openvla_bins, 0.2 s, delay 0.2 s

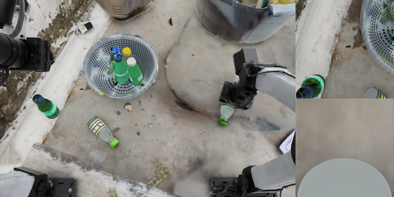R 297 13 783, 4 31 95, 93 34 -15, 46. L -261 -94 512, -1 -6 100, 100 2 1, 59. Camera 742, 1 -41 -91

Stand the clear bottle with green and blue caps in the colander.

122 119 109 126 125 133 110 136 130 127 137 138 137 140
